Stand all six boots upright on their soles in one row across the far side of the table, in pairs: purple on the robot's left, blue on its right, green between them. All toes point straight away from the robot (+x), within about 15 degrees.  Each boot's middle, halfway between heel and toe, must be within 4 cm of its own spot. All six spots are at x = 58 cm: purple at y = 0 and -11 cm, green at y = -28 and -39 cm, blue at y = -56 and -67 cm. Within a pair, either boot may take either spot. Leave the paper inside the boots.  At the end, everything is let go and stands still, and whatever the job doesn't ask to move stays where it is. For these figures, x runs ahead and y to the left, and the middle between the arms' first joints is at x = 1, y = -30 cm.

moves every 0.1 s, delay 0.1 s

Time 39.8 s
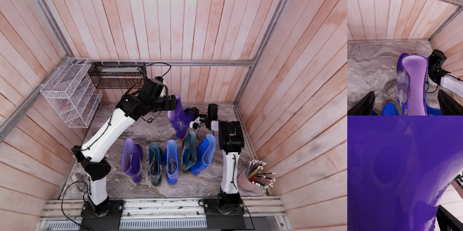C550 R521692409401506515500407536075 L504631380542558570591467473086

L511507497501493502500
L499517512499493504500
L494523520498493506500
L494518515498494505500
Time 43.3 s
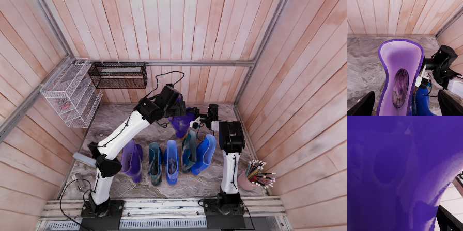C550 R522692410402507518500407536075 L511643383534563570594473479084

R498499498 L500502500499500501493
R499498498 L499503500499500501493
R499498498 L499503499499500501493
R500498498 L499503499499500501493
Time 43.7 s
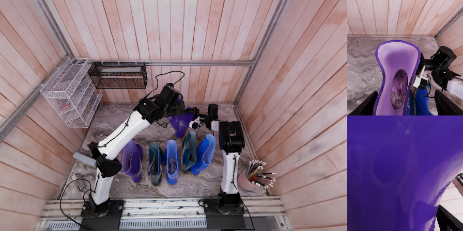C550 R522692410402508519500407536075 L511642383534563570594473479076

R500498498 L499503499499500501493
R500498498 L499504499499500501493
R500498498 L499503499499500501493
R500499498 L500503499499500501493
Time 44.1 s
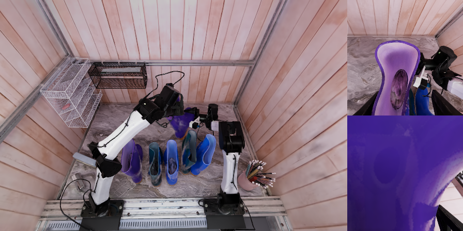C550 R522692410402508518499406535075 L511643383534563570594473479068

R500499498 L500503499499500501493
L501502499499500500493
L501502499499500500493
L501503499499500500493
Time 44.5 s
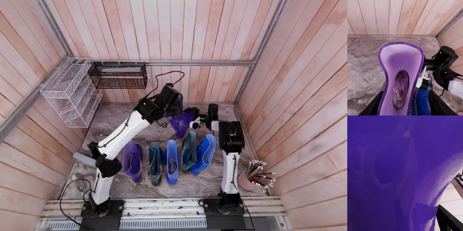C550 R522692410402507517500406535075 L510643383533563570594474479059

L502503499499500500493
L502503499499501500493
L502502499499501500493
L502502500499501500493
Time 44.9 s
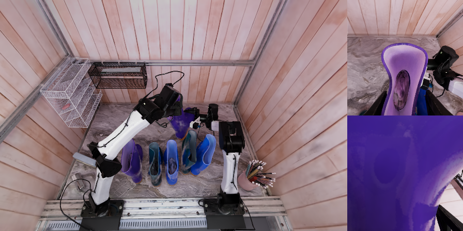C550 R522692409402507516500406535075 L510643383533564570594474480051

L503502500500501500493
R499501502 L503501500500501500493
R499501502 L503501500500501500495
R500501502 L503501501500501500495
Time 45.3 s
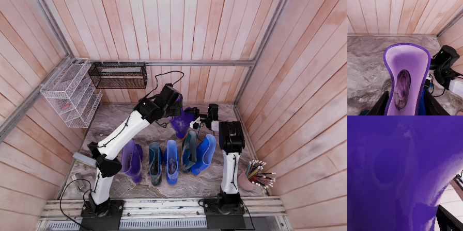C550 R522692409402506516500406535075 L510643383532564570595474480047

R499501502 L504501500500501500506
R499501502 L504501500
R500501502 L504501500
R500501502 L504501500
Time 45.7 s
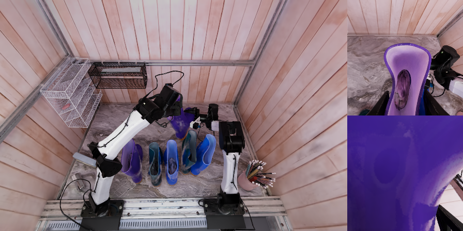C550 R522692409402506516500406535075 L509643383532564570595474481046

L504501500
L504501500
L504501500
L503501500
L504501500
L504501500
L503501500
L503501500
L503501500
R500500501500500499519 L503501500500501500490
R500500501500500499519 L503501500
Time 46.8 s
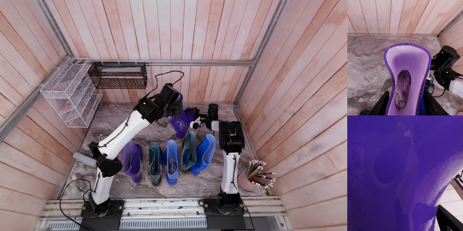C550 R522692409402507516500407535076 L509643383532564570595474481046

R500500501500500500517 L503501499500501499460
R501497500506499500500 L501493498501500498460
R501495500507499500500 L501493498502500498461
R501495500507499500500 L501493498502500498461
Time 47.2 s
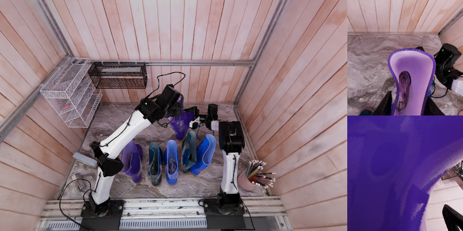C550 R522693409402508517499409541094 L510645384532565569595475480039

R501501501506500500500 L501478500505500493490
R501507501504501499500 L501462502509499489490
R501511501503501499500 L502456503511498487490
R502518501500502498500 L503442504514498483490
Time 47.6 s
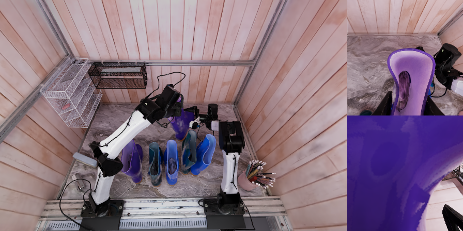C550 R522692410402508517499407537094 L510645384532565569595475479039

R502523501500503497500 L504427505518497479490
R502524501499503497500 L504428505518497479490
R502523501499503498500 L503428505518497479490
R503526502498503497500 L503421506519497477490
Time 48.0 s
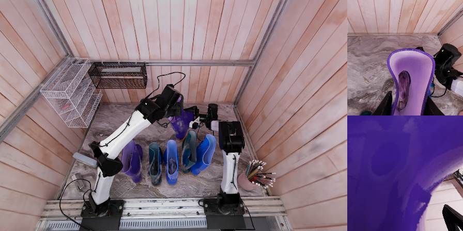C550 R521692409402507517499406535094 L510645384532565569595475479039

R503527502497504497500 L503421506519497477490
R503527501496504497500 L504422505519497477490
R503528501496504497500 L504422505519497477490
R503528501496504497500 L504422505519497477490
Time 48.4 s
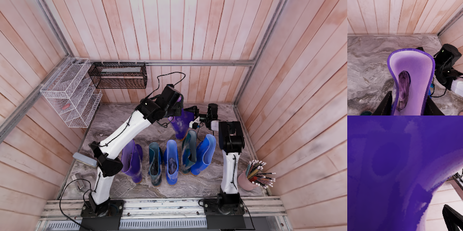C550 R521692409402507516499406534094 L510645384532564569595475479038

R504528503496505497500 L503422505519497477490
R506529505496506497500 L503423505518498477490
R507528505496506497500 L503424505518498478490
R506528505495506497500 L504426504518498478490
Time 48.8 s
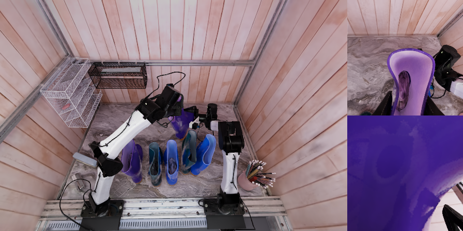C550 R520691409401506515499406533094 L510644384532564570595475480038

R506527504494506497500 L504427504518498479490
R520524501494504498500 L495431505517499480490
R534523496493503498500 L485434507517500481490
R532523495491503498500 L486435507517500482490
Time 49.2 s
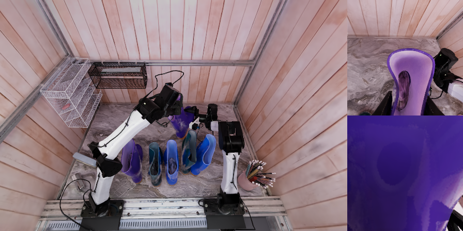C550 R522692409402507516498404529094 L510642384533563570594472480038

R539519492492503498500 L478439514518498485490
R543516492493505498500 L471444524519494489490
R543516494491506498500 L468445526520493491490
R547504494487514499500 L455446530520489496490
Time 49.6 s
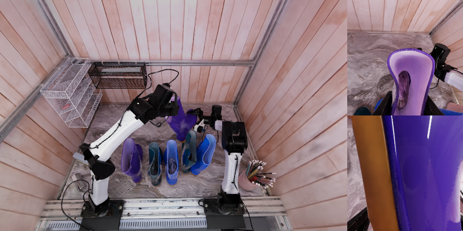C550 R529694406401506513497403524094 L508641380542564565591466475038

R537503497487514498500 L455445531521487497490
R529505499487513498500 L456446531521485497490
R500500500500500500500 L500500500500500500490
R500500500500500500500 L500500500
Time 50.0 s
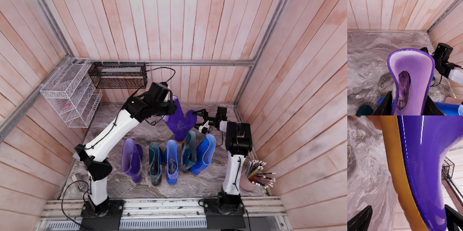C550 R535692404402506518499403525094 L505639380544564563590465473038

L504499501
R501498501 L503498503
R501498501 L505498501
R501498501 L505499501
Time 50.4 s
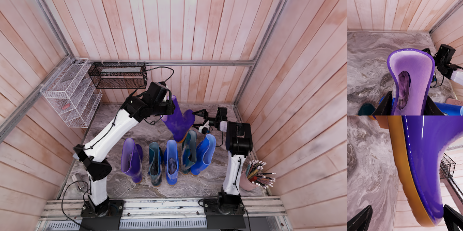C550 R536693404402506518498403525094 L504639380542565563590465475038

R501499501 L506499502
R501499501 L506499502
R508496503494505501466 L503500502501501501490
R514494504488511501466 L499501503501500503490
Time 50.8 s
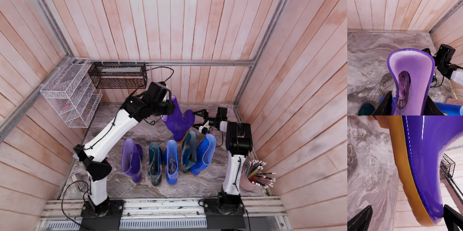C550 R536692404402506518499403524086 L504639379542565563590466475038

R519497505481516502481 L494501506501499505490
R525498509478521501500 L491498511503498506490
R527491512480522502500 L487502514502497508490
R523479511484520502500 L481518515498496512490
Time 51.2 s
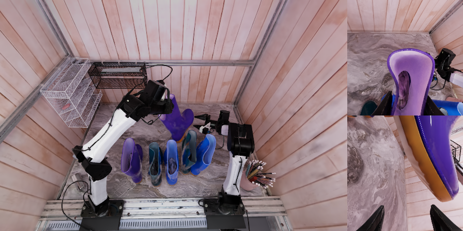C550 R541698404405510529504411544060 L502633378542563565590466474038

R520470509487520503500 L474535516494496517490
R520467508488520503500 L470547516491495521490
R520466506487520504500 L468550515489495522490
R519465505486520504500 L468548515489496520490
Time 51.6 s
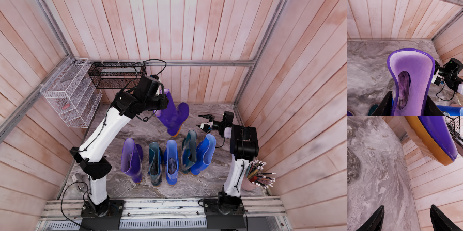C550 R546696405412515545516421559060 L494630381537562569593470477038

R518461502486521505500 L469544515490496518490
R516459499485521506500 L469542515491496517490
R515457496484521507500 L469541514491497516490
R515456495483521508500 L468541513491497516490
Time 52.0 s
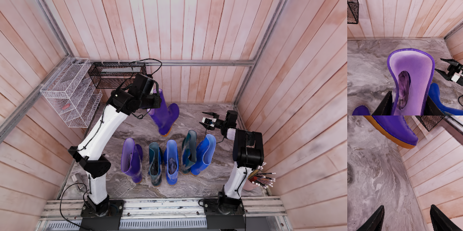C550 R551686405423521560533433566060 L484632385527566570596478483038

R514456491483521508500 L465541512490497515490
R512456488482521509500 L464536510491497513490
R510457485482521510500 L463531508492497511490
R509458483482521510500 L464527506492497509490
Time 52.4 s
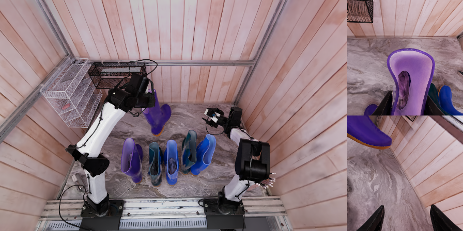C550 R555676403433526569548445568060 L476637389520570569598483488038

R507458480482521510500 L466525507493498508490
R504457479483521510500 L468526508493498507490
R503455476485521511500 L469529508492499506490
R503456474486522511500 L470530508492499506490
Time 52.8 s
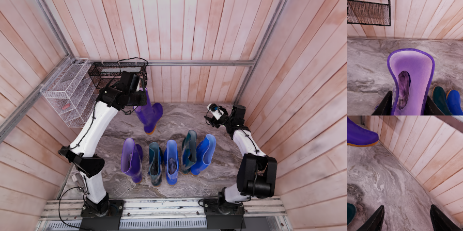C550 R557666396446537576568465565060 L464637392515570570599484495038

R503461470487522511500 L470530509492499506490
R502464468487523511500 L471529509492499505490
R502468465488523511500 L471528509492499505490
R502469464488524510500 L470528509492499504490
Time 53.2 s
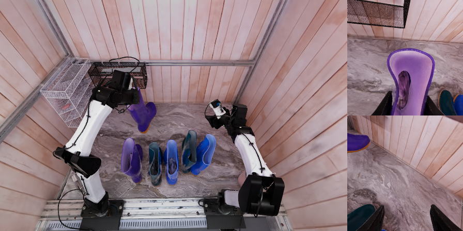C550 R557659386458545579583482554060 L454638395511570570599485500038

R502472462489524510500 L470528508492499504490
R502473461489525511500 L470529507492499504490
R502477458490525511500 L471529507492500505490
R503479457490526511500 L472529508492500505490
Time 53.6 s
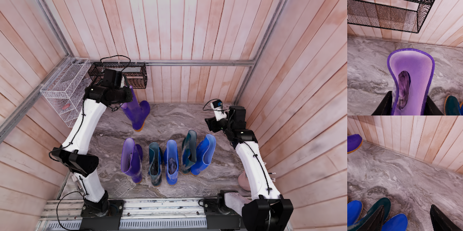C550 R555655374471554579593496537060 L444639398507570571599485505038

R503481456491526511500 L472529508493500505490
R504482456491527510500 L471530509493500504490
R504484455491528510500 L471531510493500505490
R505486455491528510500 L471529509493500505490
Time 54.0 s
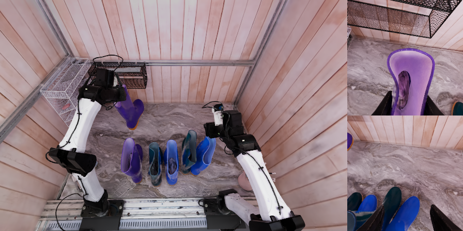C550 R553654362481562576598507520060 L435639401504570572599486508038

R506488455492529511500 L471529510494499505490
R508490454492530511500 L471531511494499505490
R508491456493530510500 L473533511494500505490
R510491461494528509500 L476532509494500505490
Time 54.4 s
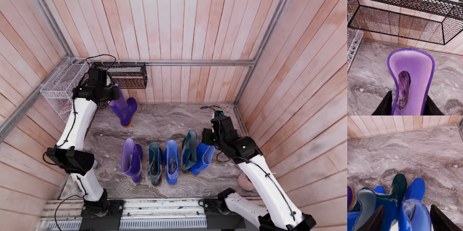C550 R549654347492573568599516495060 L424640404498568573598488514038

R512492468496526508500 L481531508494501505490
R512495476497523507500 L486530507494502504490
R510496481499519506500 L489529505494502504490
R509495485501515506500 L491530504494502503490
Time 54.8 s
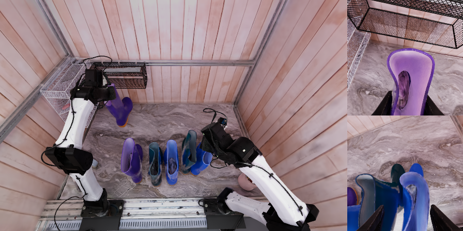C550 R549655338500578563596519477060 L419642406495567574598490515038

R508493488502512505500 L492530503493502503490
R507492491503511505500 L493528501493502503490
R505492492503509504500 L493526501494502503490
R504492493503508504500 L493527501494502503490
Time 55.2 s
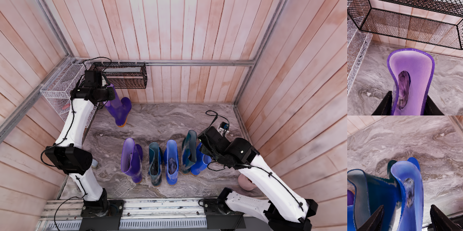C550 R549657334504581559592520467060 L417643407494567574598491516038

R504492493503508504500 L493528501494502503490
R504490495504507504500 L494526500493502503490
R505489498505505504500 L495524500493502502490
R505488500505504503500 L497523499494502502490
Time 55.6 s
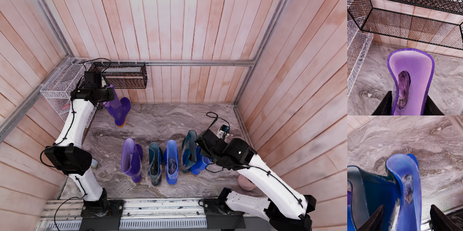C550 R549658332506582557590520462060 L416645408493567574598492516038

R505488501506503502500 L497523499494502502490
R505488502506502502500 L497523499493502502490
R504488502506501502500 L498523499493502502490
R504489502505501502500 L498522499493502502490
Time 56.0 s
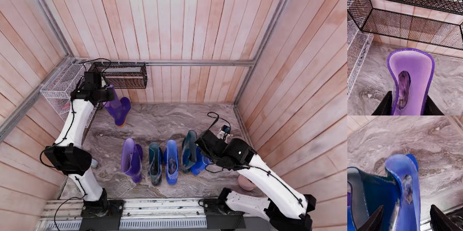C550 R550657332506581558590521461060 L416645408494566574598492516038

R503491501504501502500 L499521499494501501490
R501495501 L499516499495501501490
L500510500496500500490
L500505500
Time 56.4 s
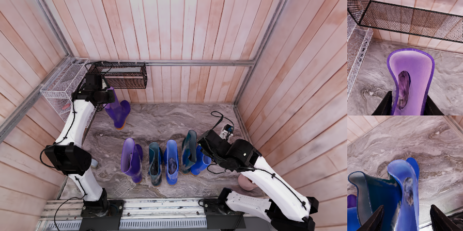C550 R551654332506579561589524461060 L415649407494569572599494515038

L500504501
L500504501
L500503502
hold
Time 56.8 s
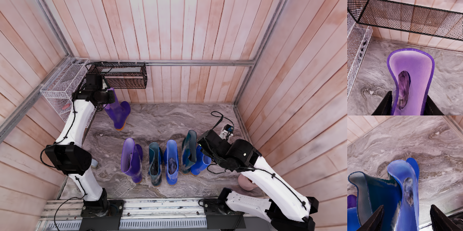C550 R551654332506579561589524461060 L415650407494570571599494515038

hold
L500497500
L500497500
hold
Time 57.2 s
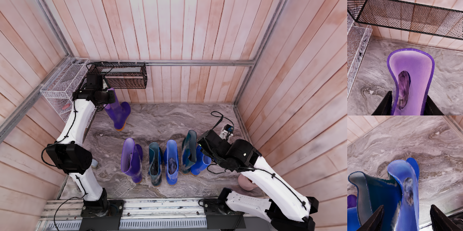C550 R550654332506579561589524461060 L415651407494571570599494515038

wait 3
R500511503497499497500 L500512504
R501518506495499495500 L501522508499499499490
R502524507494499494500 L501530510
R501519504495499495500 L501526508
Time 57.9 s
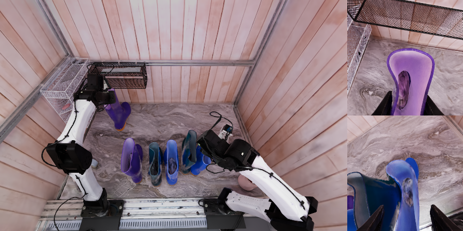C550 R551657333508579560589522460060 L415653408494571570599494515038

R499516503495498496500 L501525509
R499515504496498496500 L501522509500499499490
R501515503496498497500 L502522510
R501514502496498497500 L502522509499499499490
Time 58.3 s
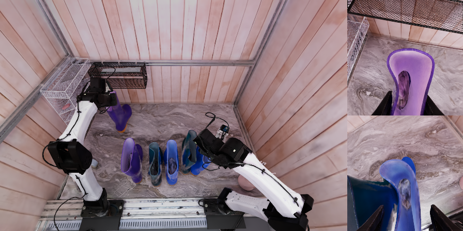C550 R551661335512581557590516459060 L415658409494572569598493516038

R500512502496498497500 L502522508
R500511501496498497500 L502522507
R501512501496498497500 L502522506
R501512501496498497500 L502522505
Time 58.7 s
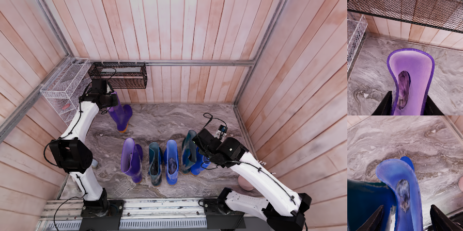C550 R551664336514582556590513459060 L415661411494572569598493517038

R501511501496499498500 L502521505498500499490
R501509500496499498500 L502519505
R501507499497499499500 L502516504
R501506498497498499500 L502514502
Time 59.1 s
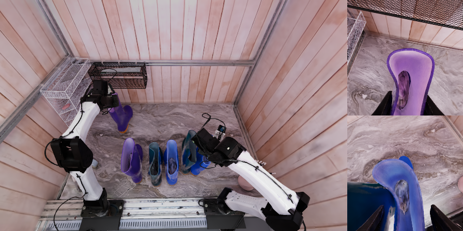C550 R551666336515582555591511459060 L415664412494572569598492517038

R501506498497498499500 L502512501
R501505498497499499500 L502512501
R501504498 L502512501
R501502498 L502511500
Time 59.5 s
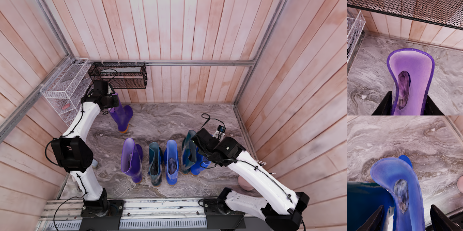C550 R551666336515583554591510460060 L415664413494572569598492517038

R501502499 L502508500
L501504501
L501501501
hold
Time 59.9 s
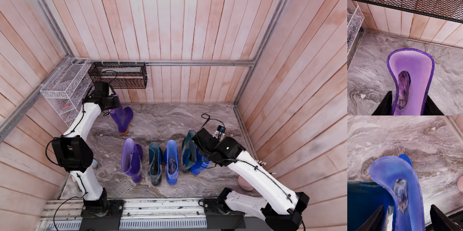C550 R551667336515583553591510460060 L415667412494573568598492518038

hold
hold
hold
hold
R501500499500500500460 L500500499500500500540
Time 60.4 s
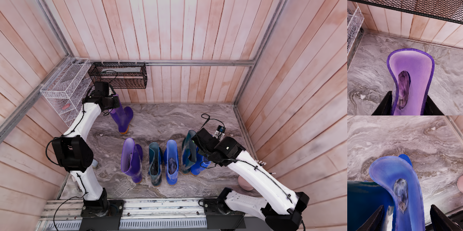C550 R551667336515583553591509460060 L415667413494573568598492517038

R501500500500500500460 L500500499500500500540
R500500500500500500460 L500500499499500500540
R500500499500500500466 L500509490494500500518
R501500499500500500466 L500513487492500500514
